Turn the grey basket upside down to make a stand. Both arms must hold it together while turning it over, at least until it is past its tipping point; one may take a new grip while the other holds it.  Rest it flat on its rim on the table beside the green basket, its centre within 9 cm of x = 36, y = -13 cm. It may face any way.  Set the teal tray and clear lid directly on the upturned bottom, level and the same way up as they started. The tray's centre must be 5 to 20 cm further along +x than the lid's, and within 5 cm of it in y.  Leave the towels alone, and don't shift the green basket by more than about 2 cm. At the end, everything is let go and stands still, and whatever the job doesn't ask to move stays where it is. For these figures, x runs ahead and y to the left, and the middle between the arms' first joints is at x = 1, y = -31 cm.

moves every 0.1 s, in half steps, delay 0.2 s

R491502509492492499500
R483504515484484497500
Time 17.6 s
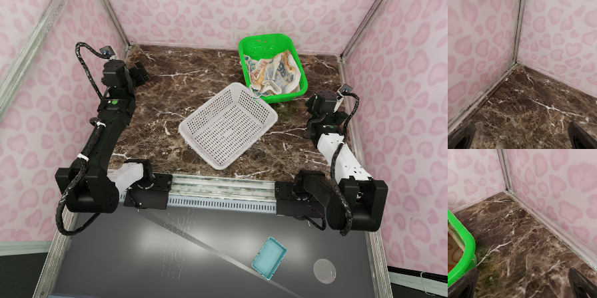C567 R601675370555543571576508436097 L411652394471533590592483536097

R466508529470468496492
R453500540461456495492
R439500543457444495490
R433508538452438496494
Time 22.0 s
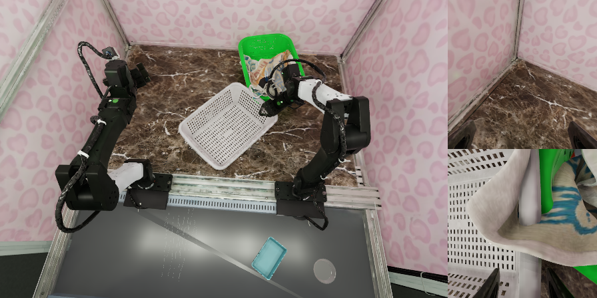C567 R541700377454587517571524566048 L412657395473542586593488535095

R467490463497498506490 L535532515439536515490
R431490445494498504490 L534544501433538514490
R399484438496500504490 L536550493431540512491
R376484460498500504490 L537550481430542508490
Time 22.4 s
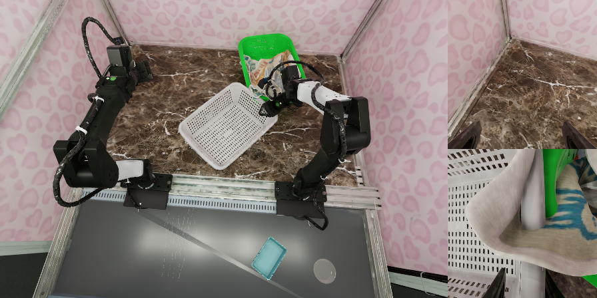C567 R538700374453587517570525567035 L416661400481564575597502523082

R372490478498504504490 L538548473428542504491
R379492518498496504490 L539544463428542500490
R382494550498486502490 L541540457427542496492
R389494571500472504490 L546538446427542492490
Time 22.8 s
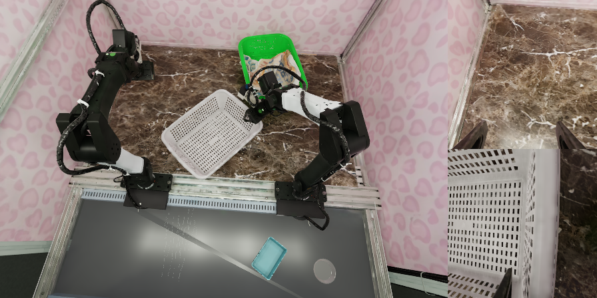C567 R518699368452587513566525571020 L421669400491585552600508503068

R401496564498460502492 L549536438427542490493
R415500545496450500493 L559534431425540486490
R421502535496442498494 L566532424422538484493
R438504523498444498495 L578536427431530486495
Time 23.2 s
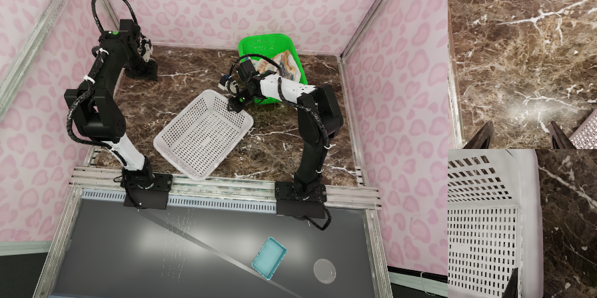C567 R501699382449586507555526580011 L426674397501597523599503484056

R451504514498446496495 L591538430439520489500
R470504502500454496505 L581532437453512492500
R480506496500460496500 L568524448465504495500
R491506487500470496500 L537510463476498498500
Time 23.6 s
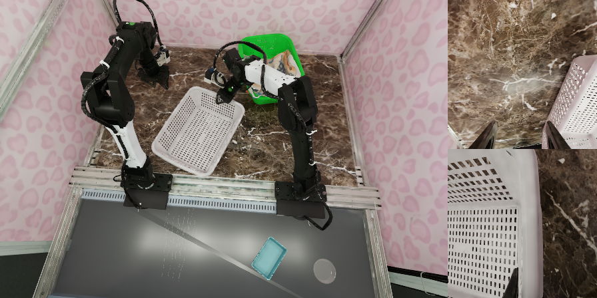C567 R490699389448585495537527589011 L440681391507600495595491470052

R497506482500478496500 L516500473484496499500
R501508482500484496500 L502498478486496499500
R501508482500486496500 L500498480486496499500
R501508484500488496500 L500498480486498499500
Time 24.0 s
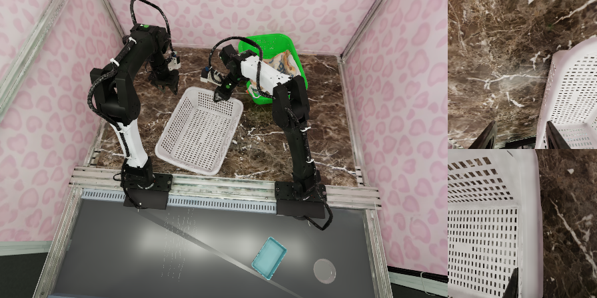C567 R489698390448585492530527592011 L445683389508599491595489470052

R501508486500488496500 L500498480486498499500
R501508486500488496500 L501496482488498501500
R501508486500490496500 L501496482488498501500
R499508488500490496500 L501496482488498501500
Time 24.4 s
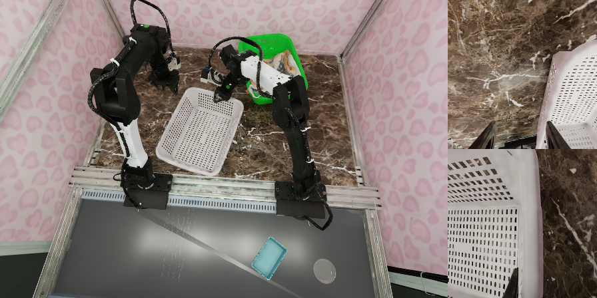C567 R489698389448585491529527592011 L445683389508599490595489470052

R499508488500490496500 L499496482488498501500
R499508488500490496500 L499496482488498501500
R499508488500490496500 L499496482488498501500
R499508488500490496500 L501496482488498501500
R499508488500490496500 L501496482488498499500
R501508488500492496500 L499498484490498499500
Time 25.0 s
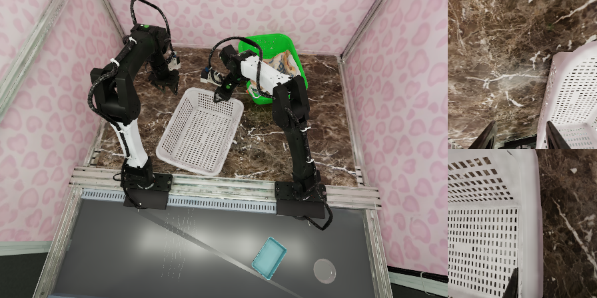C567 R489698389448585491528527592011 L445683389508599490595489471052

R501510490498494496500 L499498484490500499500
R503508494 L501498484490500501500
R504508496 L501498484490500501500
R504508498 L501498486492500501500
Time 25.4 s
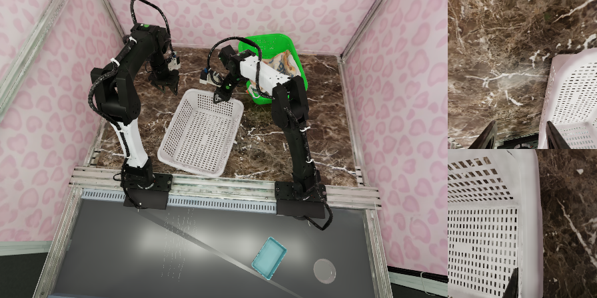C567 R489698388449585489525527593011 L445683388508599489595489471052

R504508498 L499498486492498501500
R504508498 L499498486492498501500
R504508498 L499498486492500501500
R504508498 L499498486492500501500
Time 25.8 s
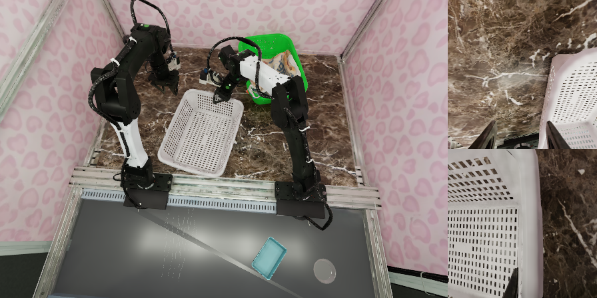C567 R489698388449585489525527593011 L445683388508599489595489471052

R504506498 L499498486492500501500
R504506498 L499498486492500501500
R504506498 L499498486492500501500
R504506498 L499498486492500501500
R504506498 L499498488492500499500
R504506498 L499498492
R506506498 L502500496
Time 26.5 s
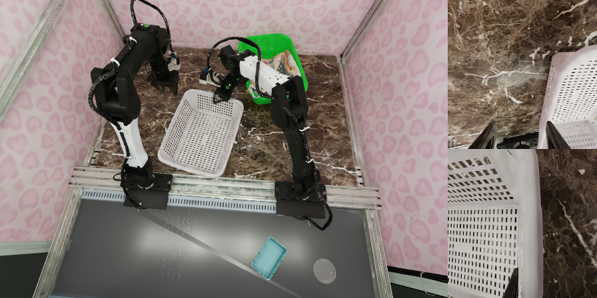C567 R489698388449585489525527593011 L445683387508599487595488472052

R504506496 L502500496
R504506498
R504506498
R504506498 L536500493496502500500
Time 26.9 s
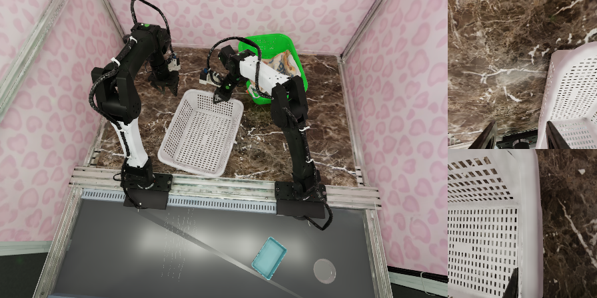C567 R489698388449585489525527593011 L445683387508599486595488472052

R504506498 L573500490492506501500
R504506498 L581526489486506501500
R504506498 L577554486482506501500
R504506498 L537586487478500504500
R504504498 L511604493480496506500
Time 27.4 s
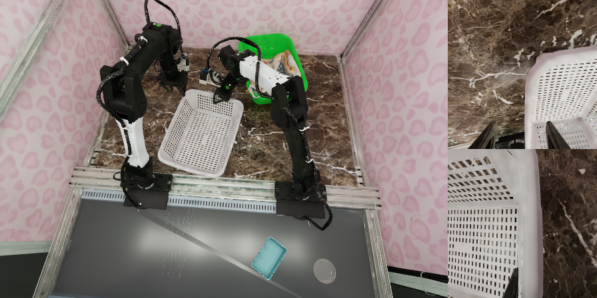C567 R489699388449585488525527593011 L457685385507598481593487467052

R504504498 L500592496486494505500
R504504498 L500574498490496503500
R504504498 L500540502496498500495
R504504498 L500520500498498500495
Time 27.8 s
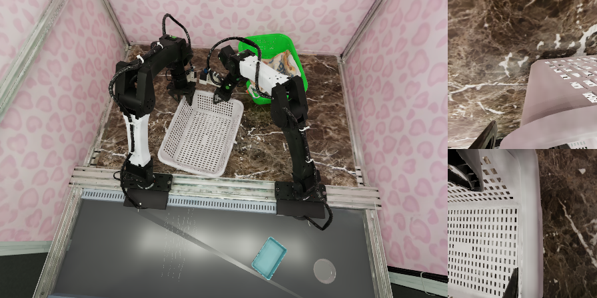C567 R489699388449585488525527593011 L458699384504596471594487469052

R504504498 L498514494498498500490
R504504498 L497512492498498500490
R504504498 L497512492496498500490
R504504498 L495510490496498500490
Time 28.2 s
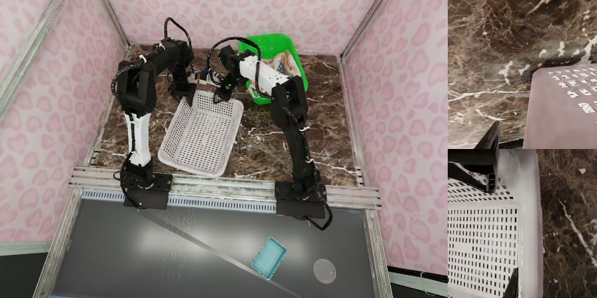C567 R489699388449585488525527593011 L458700386505596473594487469038

R504504498 L495508490496498500490
R504504498 L495508490496498502490
R502504498 L495508490496498502490
R502504498 L495508490496498502490
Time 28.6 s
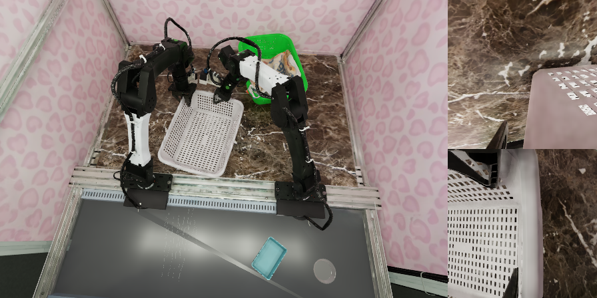C567 R489699388449585488525527593011 L458700386505596473594486469025

R502504498 L495508490496498500490
R502504498 L495508490496498500491
R502504498 L495508490496500502493
R502504498 L493508493496500502493
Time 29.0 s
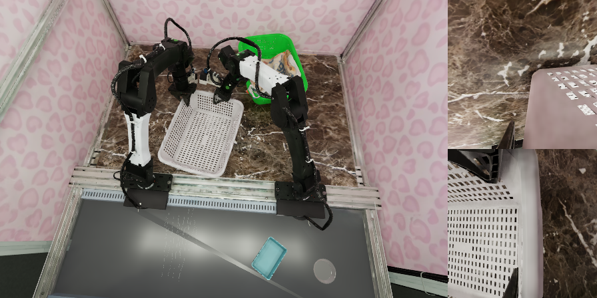C567 R489699388449585488525527593011 L459700385505596472594486470014

R502504498 L493508493496500502495
R502504498 L493508493496500502505
R504478500506500498500 L496478494504500500500
R504452500514500497500 L496448496510500499500
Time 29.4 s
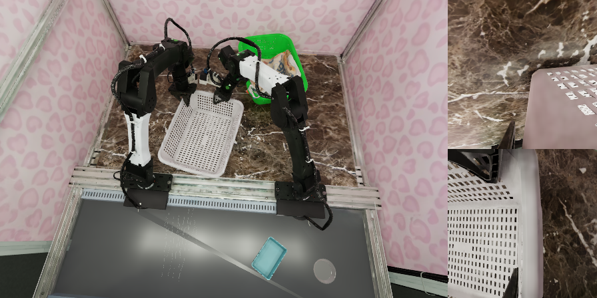C567 R489699388449585488525527593011 L459700385505596472594486470014

R512404501527500488500 L498404498524498494500
R520356502543500482500 L502360500539496491500
R520316502555496481500 L504328500555490487500
R518302497561492485500 L506318496565484485500
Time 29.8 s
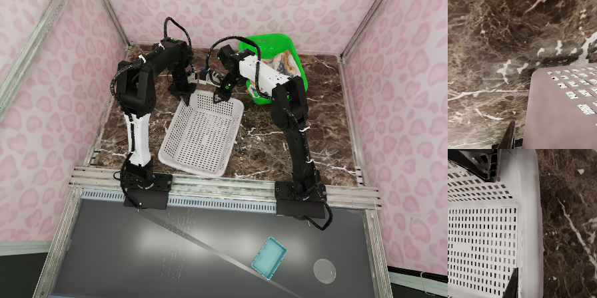C567 R489693388453588494525519595011 L459696385507597476594486468014

R511324491557488487500 L499340490565476485500
R507350483553488490500 L497370486561474485500
R501372486548486492500 L493392489559470487500
R497378490548486494500 L492396495563470487500
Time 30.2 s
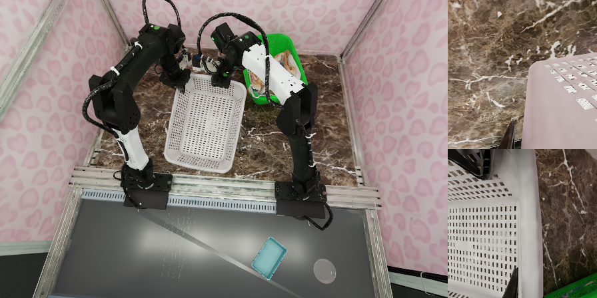C567 R488667389459589521516484598011 L458672383513599506595489471014

R488376501552484498500 L487396509567468488500
R481372508554482504500 L481394518571468488500
R474374524557482509500 L479394538575470488500
R465374541559480513500 L476394556579470488500
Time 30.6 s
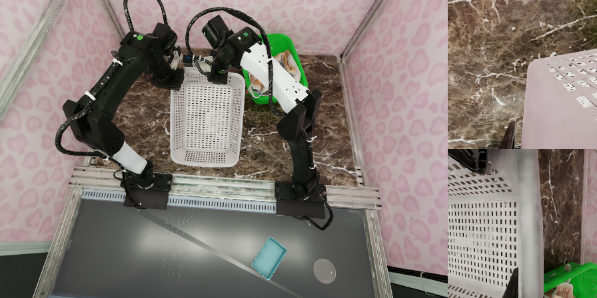C567 R484655387461585536502462592011 L455661378512595529598494481013

R459374558564480517500 L472394577583474489500
R453374568566480519500 L469392589586474491500
R444382579566482523500 L462396601588476493500
R435386586568482527500 L455394610590478495500
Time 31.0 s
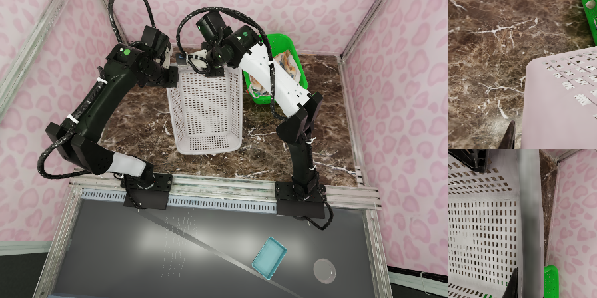C567 R480644392457574552489439579011 L452654382510584554599495488013

R433388590569484531500 L449390619592482496500
R435384590571486532500 L450380622594488498500
R442384581569490532500 L453380618592492500500
R450386574565492533500 L459378610590494501500
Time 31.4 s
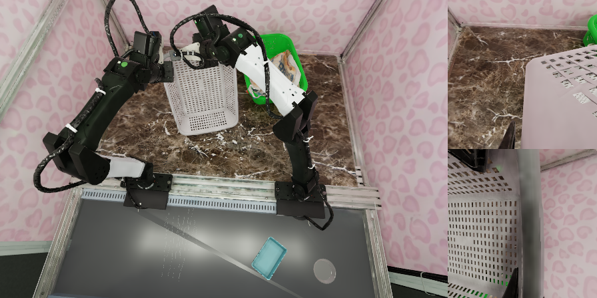C567 R472639405452557567484419557011 L444652396504564576600499495013

R459390564559492531500 L466378597584496499500
R464396555555490532500 L471382589578498498500
R470406553551490530500 L479390582572498496500
R474412550546490528500 L482396578568498496500
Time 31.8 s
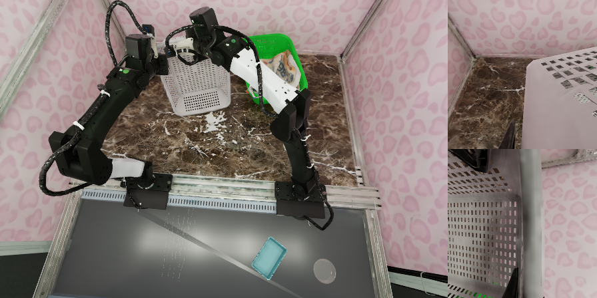C567 R467636412449542575486410540011 L439649406502548588600503496013

R474420548544490526500 L484404576564498495500
R476426548542490525500 L482408572562498495500
R478434544540488525500 L483416568560498495500
R477440542540488523500 L483424564558498495500
